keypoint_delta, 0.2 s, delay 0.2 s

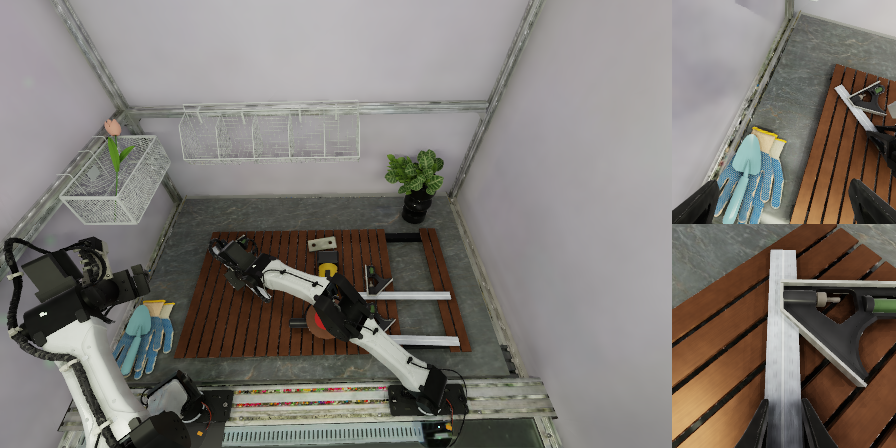R -322 837 486, -51 74 45, 66 -1 76, 25. L -499 613 328, -25 72 65, 93 0 36, 94. Camera 883, 0 77 63, 100 0 0

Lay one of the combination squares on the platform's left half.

R497503502510495520498494503 L500500500504500502496500498
